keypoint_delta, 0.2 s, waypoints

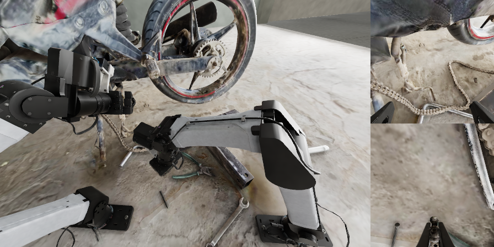R -92 498 256, -15 98 12, 67 1 74, 11. L -232 261 377, 4 56 83, 100 2 -6, 95. Camera 554, -2 70 71, 100 3 0

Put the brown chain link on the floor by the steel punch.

R467514506504500511498499502 L500500500504500500495500500
